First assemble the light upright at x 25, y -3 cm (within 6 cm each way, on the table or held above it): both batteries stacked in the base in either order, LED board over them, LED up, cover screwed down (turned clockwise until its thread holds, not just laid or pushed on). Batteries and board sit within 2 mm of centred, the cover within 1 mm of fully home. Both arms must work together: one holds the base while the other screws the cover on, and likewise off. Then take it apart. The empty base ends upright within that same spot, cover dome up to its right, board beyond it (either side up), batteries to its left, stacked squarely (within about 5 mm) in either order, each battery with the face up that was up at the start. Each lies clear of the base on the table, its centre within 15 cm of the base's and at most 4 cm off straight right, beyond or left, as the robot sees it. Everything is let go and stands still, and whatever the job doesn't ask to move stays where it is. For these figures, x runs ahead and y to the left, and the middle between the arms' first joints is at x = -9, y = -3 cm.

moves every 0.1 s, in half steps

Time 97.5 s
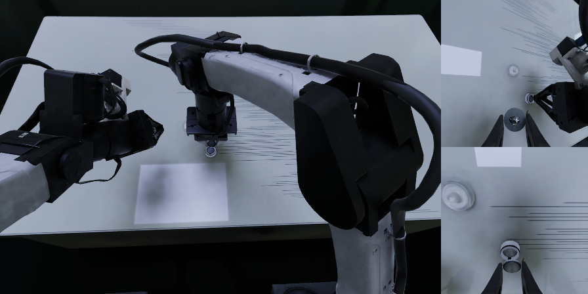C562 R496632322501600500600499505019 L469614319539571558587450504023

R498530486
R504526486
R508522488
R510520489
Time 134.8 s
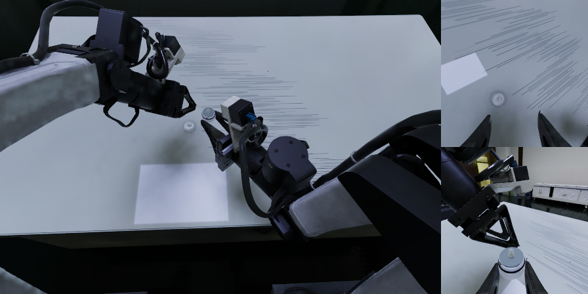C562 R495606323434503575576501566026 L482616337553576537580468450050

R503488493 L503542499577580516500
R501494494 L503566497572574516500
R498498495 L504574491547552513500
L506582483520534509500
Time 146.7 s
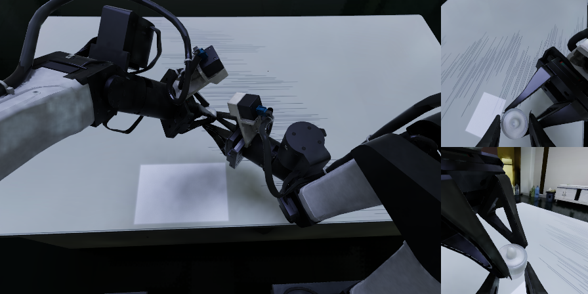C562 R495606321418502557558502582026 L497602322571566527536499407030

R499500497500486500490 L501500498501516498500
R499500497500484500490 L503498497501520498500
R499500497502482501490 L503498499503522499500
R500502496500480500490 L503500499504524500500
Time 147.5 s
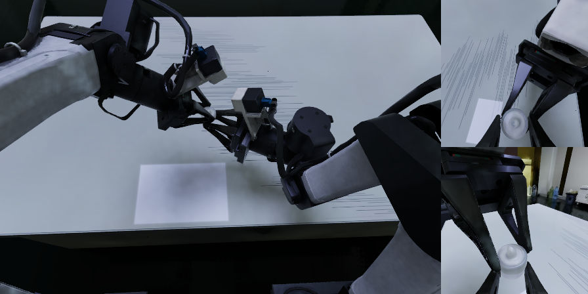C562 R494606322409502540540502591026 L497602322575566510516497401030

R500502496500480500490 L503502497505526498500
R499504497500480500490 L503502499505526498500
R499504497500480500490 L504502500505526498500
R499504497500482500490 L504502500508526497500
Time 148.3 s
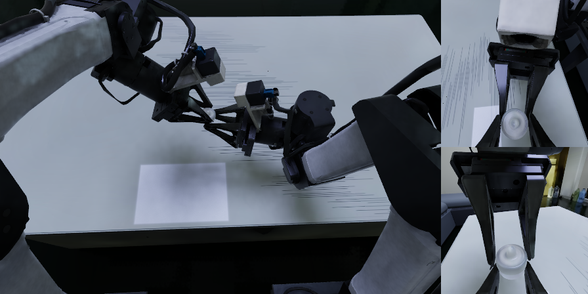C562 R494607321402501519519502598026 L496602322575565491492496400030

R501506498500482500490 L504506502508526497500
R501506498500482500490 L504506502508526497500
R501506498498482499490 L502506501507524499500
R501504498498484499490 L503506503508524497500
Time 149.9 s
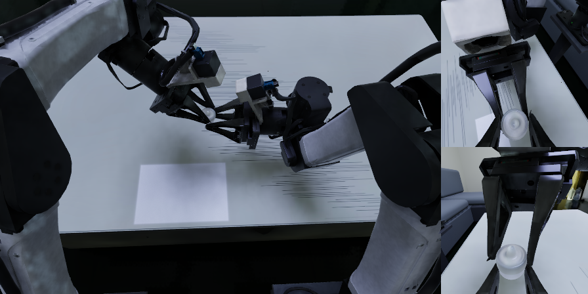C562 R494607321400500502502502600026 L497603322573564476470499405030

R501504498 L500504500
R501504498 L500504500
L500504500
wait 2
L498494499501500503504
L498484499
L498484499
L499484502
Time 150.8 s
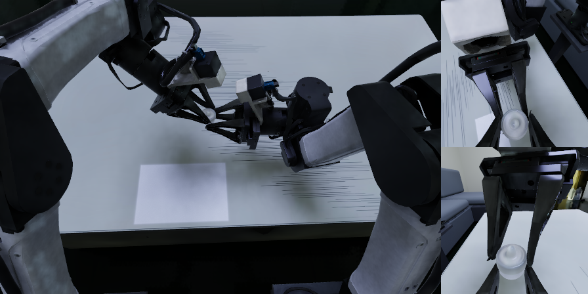C562 R494607321400500502502502600026 L497603321573564476470499405030

L499486502
L499486502
L499486502
L499486502
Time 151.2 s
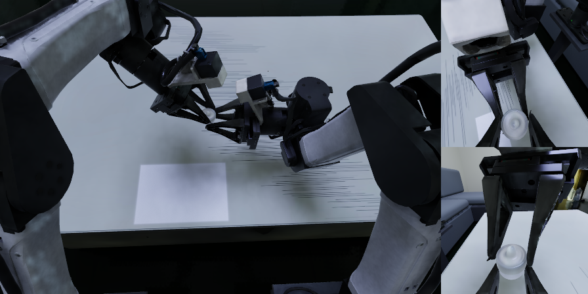C562 R494607321400500502502501600026 L497603321572565476469499405030

L499486502
L498488504
L500488504
L501488503
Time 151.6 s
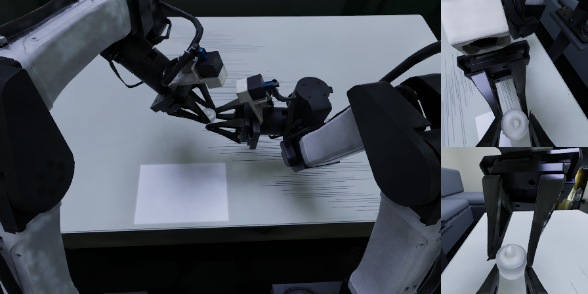C562 R494607321400500501501501600026 L497603321571566475469498405030

L502488501
L504488502
L504488502
L504488502
L504490502
L504490502
L504490502
L504490502
L504490502
L502492501
L502492501
L502492501
L502492501
L503492499
L502492501
L502492501
L502492501
L503492499
L502492501
L502498501
L502504501
L503510499
L502516496
R501502498498498499490 L502516496
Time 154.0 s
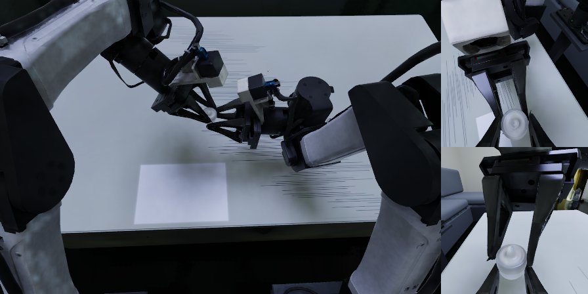C562 R495607321400500502502501600026 L497603322572565476469499405030

L498516495498502499500
R498500499500494500490 L498514495497506501500
R498498499500492500490 L498514495497508501500
R500498500500490500490 L498514499500512500500
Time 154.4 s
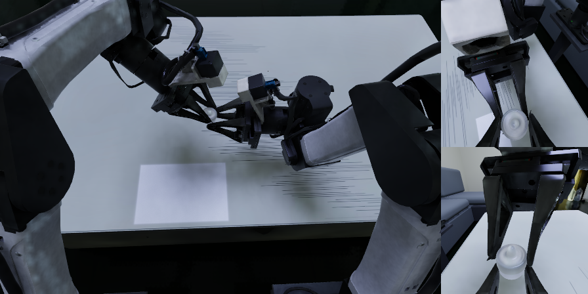C562 R495607322400500501501501600026 L497603322572565475469499405030

R500502500500490500490 L498516499500514500500
R500504496500488500490 L500518496500514500500
R500506496500488500490 L500520496503514499500
R500508496498490499490 L500524496502512501500
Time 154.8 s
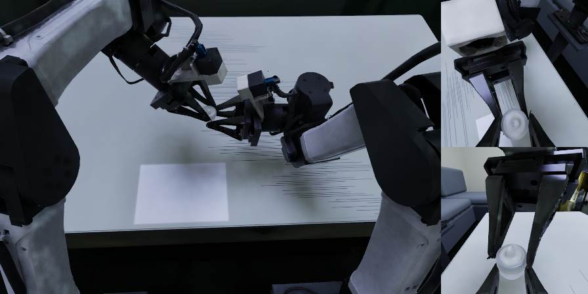C562 R494606322400500499499500600026 L497602322572565474466499406030

R498510495498490499490 L500526496500510500500
R499510493498490499490 L500524496500510500500
R499506493500492500490 L500522496502510501500
R500502496500492500490 L502518496502508501500
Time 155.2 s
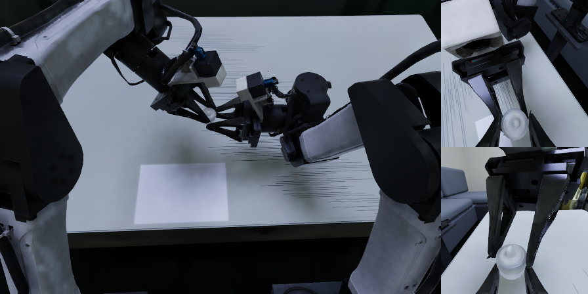C562 R494608322400500497497502600026 L497603322572564472464499407030

R500498496 L501514498502506501500
R500496496 L498510499
R499496497 L497510501
R500496500 L497510501
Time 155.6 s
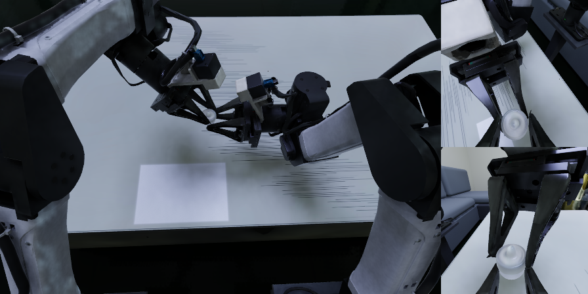C562 R494608321400500495495501600026 L497604321572563471462500407030

R500496500 L497510501
L497508501
L497508501
L497508501
L497508501
L497508501
L497508501
L497508501
L496506500
L496506498
L497506501
R500496500500504500490 L498500499498496504500
R500496500502508501490 L498492499498492504500
R500496500502516501490 L498492499498482504500
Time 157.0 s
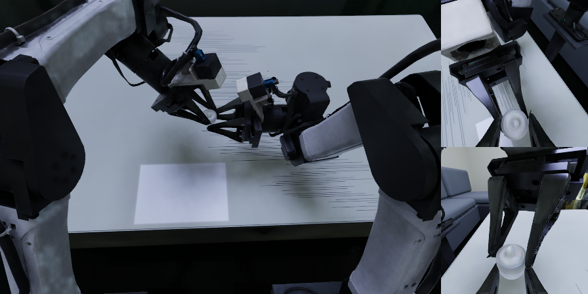C562 R495608321400500496496502600026 L497604321572563471463500407030

R501494503500524500490 L496490500498474504500
R497492505500532500490 L496488500497466503500
R496486509500538500490 L493482501497460503500
R493478510502540501490 L490476502497454503500
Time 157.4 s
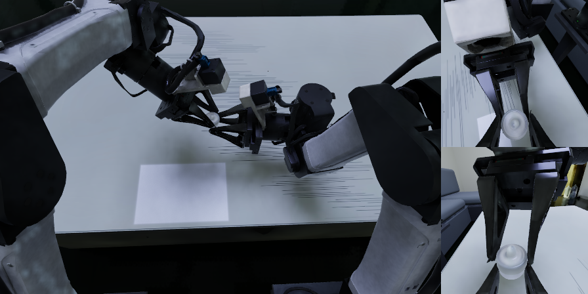C562 R496609321400501508508503600026 L499605321574564481474501403030

R491476509502540501490 L488474501495452502500
R491480509502542501490 L488476501492452503500
R492482507502542501490 L488480501490452502500
R492484507502542501490 L489482499490452502500
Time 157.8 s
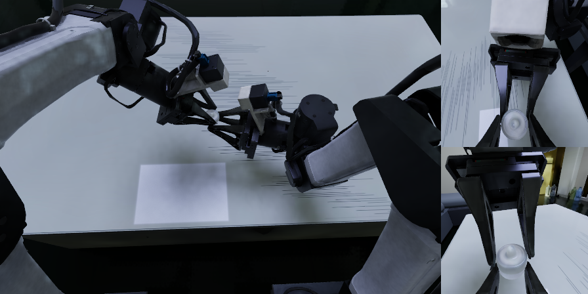C562 R496608321403502525525503597026 L498604322577564497494502400030

R493484506502540501490 L490482498490452502500
R494484504504540500490 L490480498490452502500
R496484505504540500490 L490480498490452502500
R496484505504540500490 L489482499491450500500
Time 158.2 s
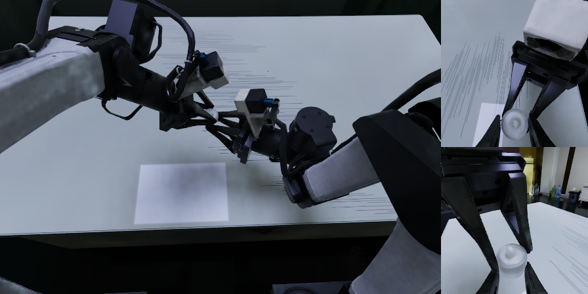C562 R495608321409502542542504591026 L498603322576564511513502401030

R497484505504540500490 L489482499491450500500
R498484504507540499490 L489482499491450500500
R501484503507542499490 L490482498491450500500
R501484503507542499490 L490482498494450499500
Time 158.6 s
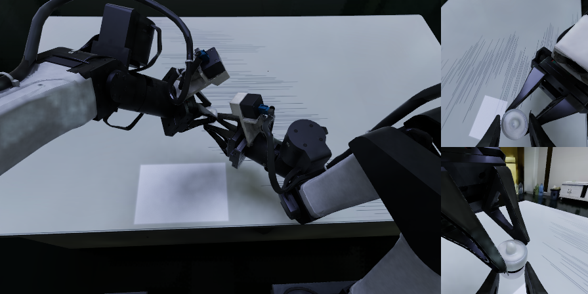C562 R494608321417504555556505583026 L498601323572564526532503405030

R503480503509540500490 L490486498494450499500
R511474514512544499490 L488496492489452499500
R526474530512552499490 L485504489486454498500
R530476531509550500490 L485504491487460499500
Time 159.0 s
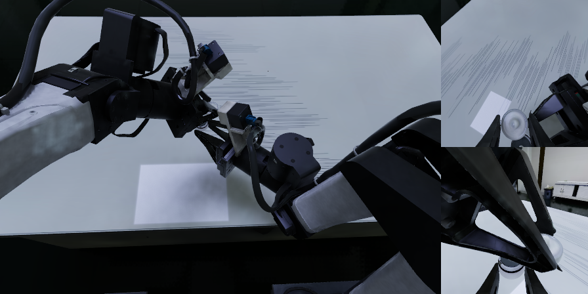C562 R491608318422504562562504578026 L498599324566564539549503413030

R532478530509546500490 L485502491490466498500
R533480529509538500490 L487500490492476498500
R532480526509532500490 L490500489493482497500
R529480522509526500490 L490496489493486497500
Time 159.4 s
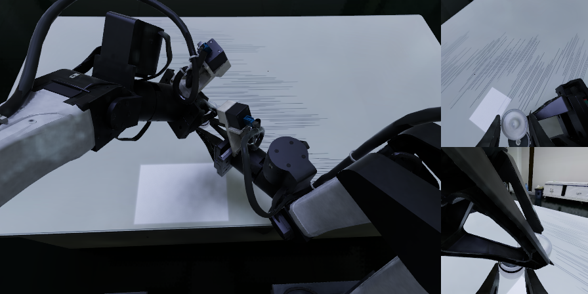C562 R492607319427504568568503573026 L497600324562565543556502417030

R526480519509524500490 L491490487493490497500
R526480516509522500490 L493482486495490496500
R523480517509520500490 L492472488495492496500
R518482517507518499490 L494458489497492497500
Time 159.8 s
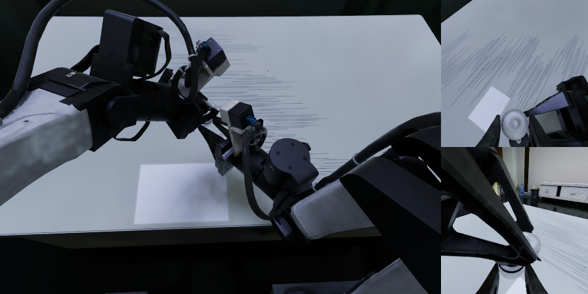C562 R494606320430503572572503569026 L497599323562566543556501417030

R516486514507514499490 L495448491497492497500
R509494509503510499490 L496440494500492496500
R506504505 L497434497503492495500
R503506503 L497448497503492495500
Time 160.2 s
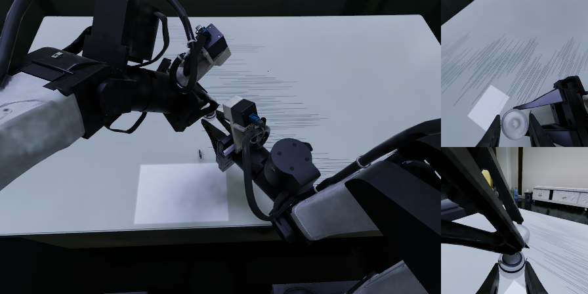C562 R495604322434501575575501566026 L497593324561567542556501417030

R502506501 L496464494503492495500
R498506499 L495478491500492496500
R498504499 L495480491497492497500
L495480491497492497500
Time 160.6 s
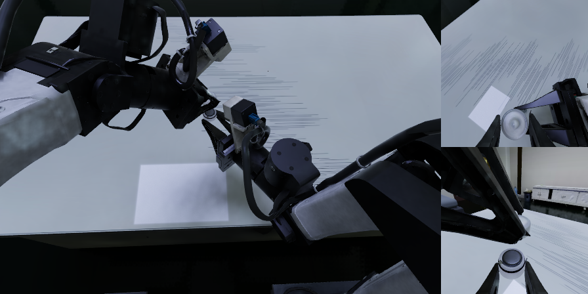C562 R495605322435502576576501565026 L497592324561566543557501418030

L495480491500492496500
L496480494500492496500
L498488495
hold
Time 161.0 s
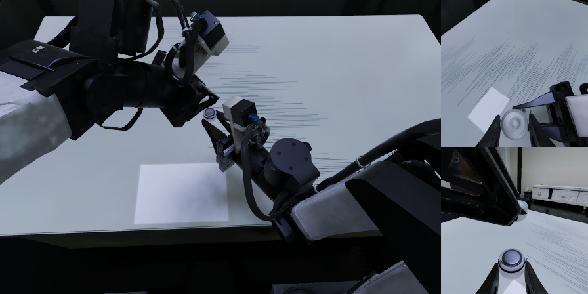C562 R495605322435502576576501565026 L496588323561565545559500419030

L498508499
L498508499
L498506499
L498506499
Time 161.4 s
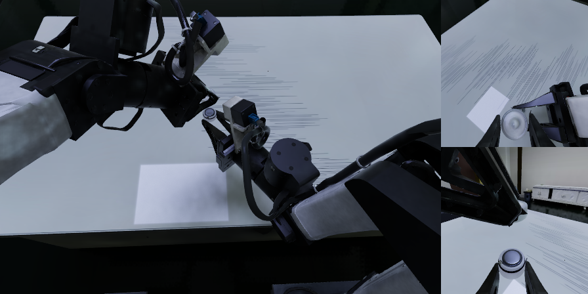C562 R495605322435502576576501565026 L496588323561565545560499420030

L500506500
L500506500
L500506500
L500506500
L500504500
R513500501 L482504487
R526500501 L465504475
R550498501500498500490 L450510457
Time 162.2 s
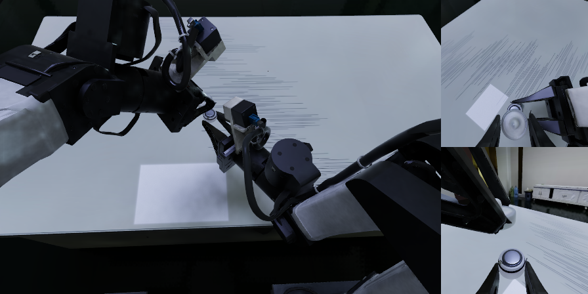C562 R497605322434503575575501566026 L494590320560567544561498420030

R572492502 L439510447
R583478501 L477550459503498497500
R580468498502492501490 L519590474503494497500
R571458493502490501490 L547628489498488499500
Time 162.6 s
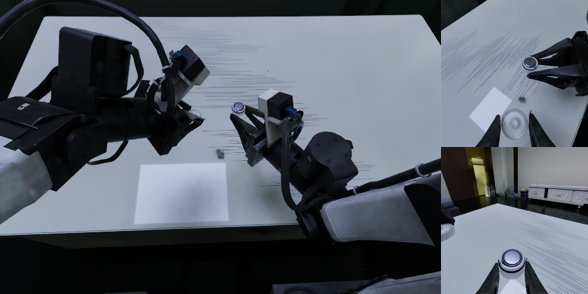C562 R511602324437503577577502563026 L492597316561562549561503421030

R561454491502488501490 L555650490490482502500
R545460488502488501490 L551656499488476503500
R534466489504490502490 L543654502487474505500
R519480493504492502490 L531634510488476503500
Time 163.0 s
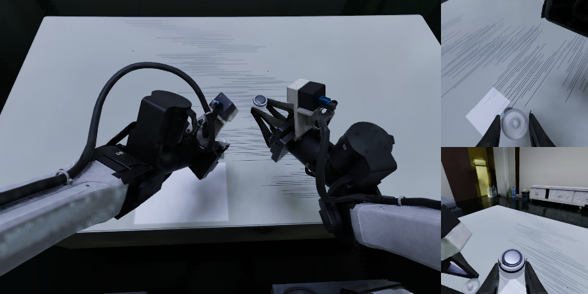C562 R519596323434502575575502566026 L503620316558563552566501425030

R508488497502494501490 L522618515489480504500
R504494500 L512594517492486503500
R507494503 L508580512494490504500
R509492504 L503560508497494503500
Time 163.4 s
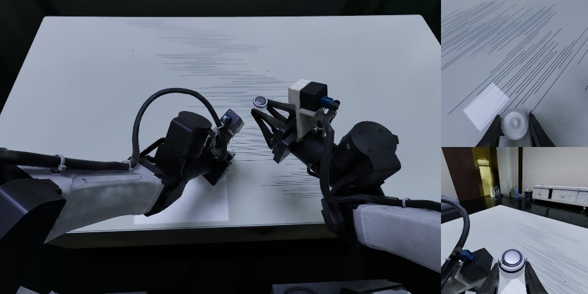C562 R519596322432503574574502568026 L507635319554565553570500429030

R508492506 L501546503
R506492505 L497526501
R505492504 L497516497
R503492503 L495514496
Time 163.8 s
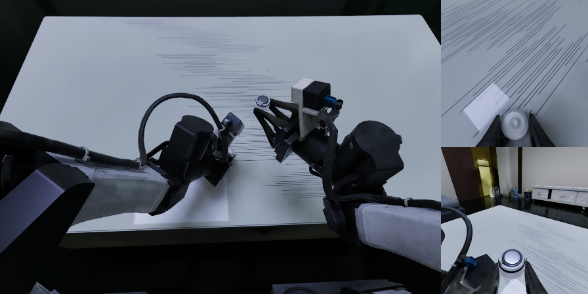C562 R519595322433502574574502567026 L507638319554565554570500429030

R501494503 L495514496
R499496502 L495514496
L495514496
L495514496
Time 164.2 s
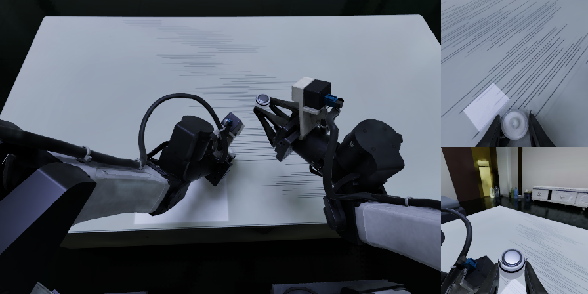C562 R519595322432502574574502567026 L507638320554564554571500429030

L496514494
L494514493
L494512495
L494512495
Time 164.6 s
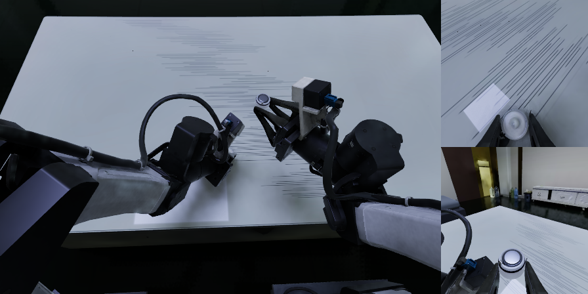C562 R519595322432502574574502567026 L507638320554564555571500429030

L495512496
L495512496
L495512496
L495510496
L495510496
L495510496
L495510496
L495510496
L495510496
L495510496
L495510496
L495510496
L495510496497500501515
L495510496497500501515
L497504497497500501509
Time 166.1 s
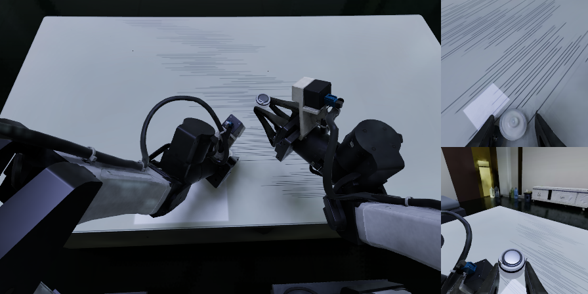C562 R519595322432502574574502567026 L508639319554564554570500429044

L496504498
L496502498
hold
L494482495
L491464491
L492440490
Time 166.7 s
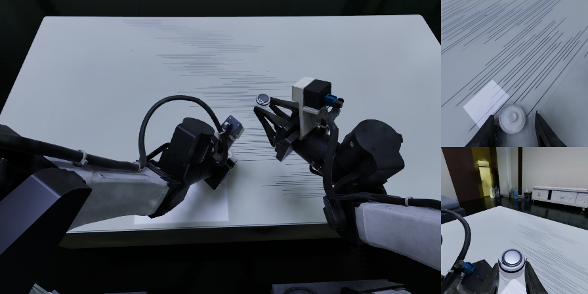C562 R519595322432502574574502567026 L506639317552568551571499429044

L497416497506500496500
L511374505510502492494
L526334516517504488494
L545288532526506481491
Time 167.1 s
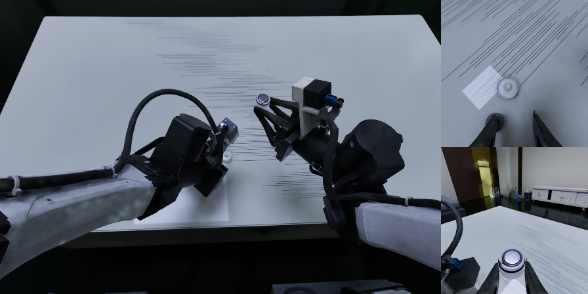C562 R519595322432502574574502567026 L502633310547577543571496430037

L556260541532508478494
L556260532532508478491
L553266523529510480494
L561284530527508480494
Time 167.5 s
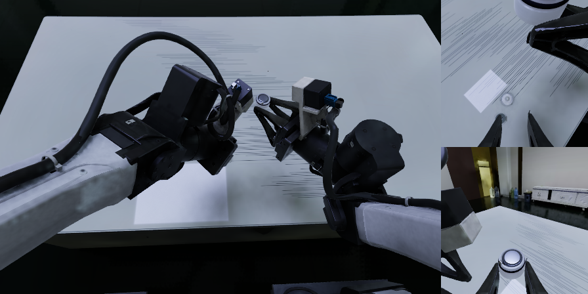C562 R519595322432502574574502567026 L506608312549576544570497428026

L569296541527508480500
L569338545526506481500
L565382546523506484500
L544420529517504488500
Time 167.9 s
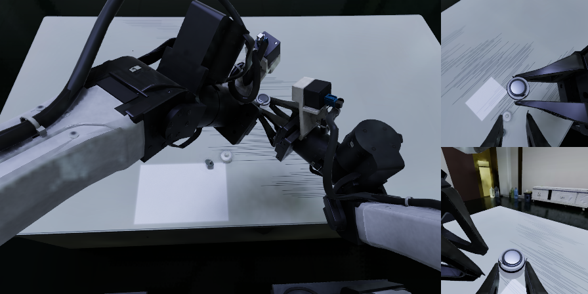C562 R519595322432502574574502567026 L514594318551572546568498427024

L531428519517504488500
L524422511517504486500
L524418511518504484500
L522418510518504484500
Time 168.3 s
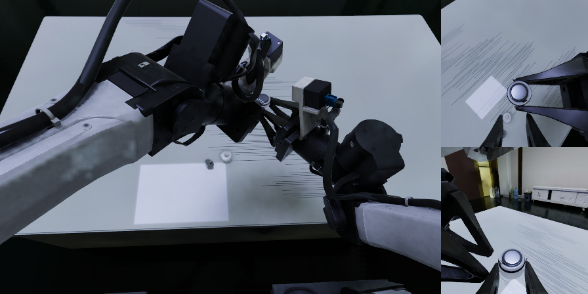C562 R520595323433502574574502567026 L515594319551573546569498427024

L523420508518504484500
L519430507517504486500
L514442502514504489500
L505460498508502493500
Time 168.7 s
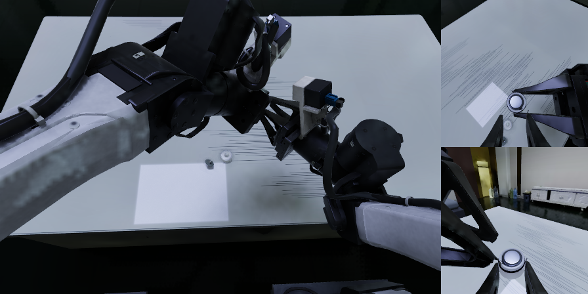C562 R520595323433502574574502567026 L517587321554567550568500427024

L503476499504502495500
L503490499
L501500498
hold
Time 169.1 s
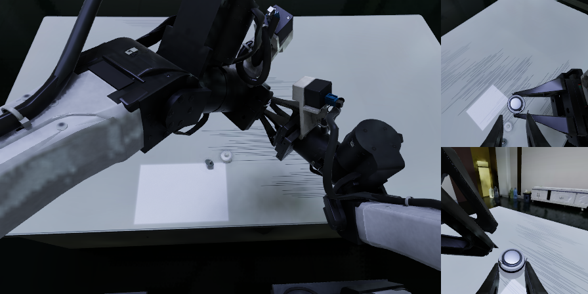C562 R520595323433502574574502567026 L517585321555566551568500427024

hold
R515508492491510491490 L489504486500502500506
R529516485482518483490 L474506475500502500506
R550512477475532473490 L447524458498502510515
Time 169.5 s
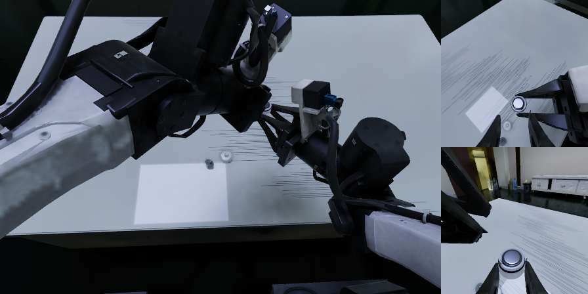C562 R521598319435515575576508565026 L516583318557564551567500426033

R568516477470544464490 L428548447493504519513
R578512483469548462490 L416590457484512543510
R583506492470550460490 L412622472479520563500
R580520493463548461490 L417644493474532576500
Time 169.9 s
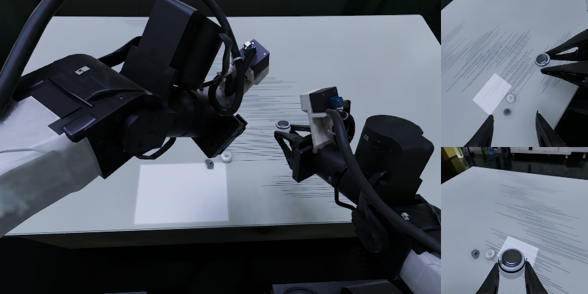C562 R532604313457547577589508545026 L504593309546579541561505421046

R577532492458546463490 L422652506470540583500
R570544491452542466490 L424644517468546578500
R565556493448538469490 L425634518466552573500
R554574492442534473490 L435620516470548559500
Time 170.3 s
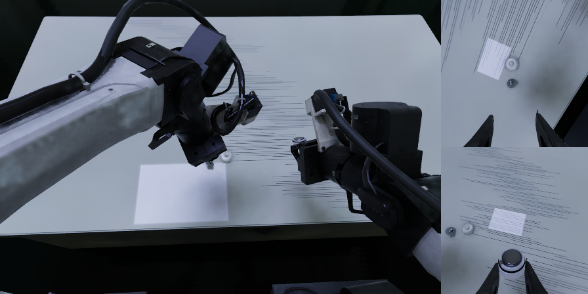C562 R541613309480575563597504526026 L495615309518597514539506408046

R545586492438528476490 L448612513474542547500
R532594497439520478490 L459592507480532535500
R522598499442512482490 L467578505483524527500
R515580500454506485490 L472552503487516518500
